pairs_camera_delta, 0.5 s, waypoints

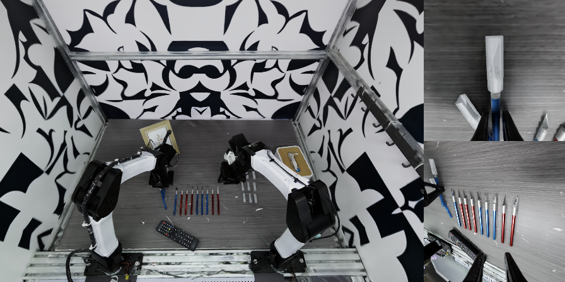R 45 165 839, -49 56 67, 87 30 38, 22. L -219 212 945, -2 62 78, 100 -2 4, 18. Camera 885, 1 -63 -78

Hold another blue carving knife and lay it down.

R: position x=+0 y=+0 z=+0 grip=+24 | L: position x=+1 y=-1 z=+0 grip=-18
